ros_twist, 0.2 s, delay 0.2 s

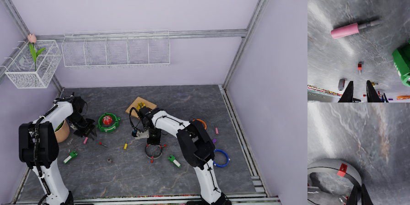R 319 -70 22, -1 -1 -100, 99 -15 -1, 7. L 338 252 61, -15 -32 -94, 89 -45 1, 22. Camera -106 -60 888, 63 -1 -78, -2 -100 -1

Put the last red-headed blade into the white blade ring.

right_twist: {linear: {x: 0.000, y: 0.000, z: 0.000}, angular: {x: 0.00, y: 0.00, z: 0.00}}
right_gripper: {position: 0.000}
left_twist: {linear: {x: 0.004, y: -0.003, z: 0.000}, angular: {x: 0.00, y: 0.02, z: 0.00}}
left_gripper: {position: 0.022}
